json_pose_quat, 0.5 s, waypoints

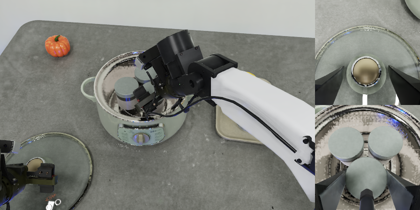R 467 57 125, 43 47 -77, 73 -68 -1, 61. L 274 306 55, 64 1 -77, 3 -100 0, 70. Camera 73 6 605, 60 6 -80, 9 -100 0
{"right": {"position": [0.467, 0.057, 0.125], "rotation": [0.139, -0.863, -0.376, -0.307], "gripper": 0.061}, "left": {"position": [0.274, 0.306, 0.055], "rotation": [0.003, -0.941, -0.012, -0.339], "gripper": 0.070}}

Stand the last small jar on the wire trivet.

{"right": {"position": [0.467, 0.056, 0.121], "rotation": [0.138, -0.862, -0.376, -0.311], "gripper": 0.074}, "left": {"position": [0.276, 0.306, 0.056], "rotation": [0.003, -0.939, -0.014, -0.342], "gripper": 0.031}}
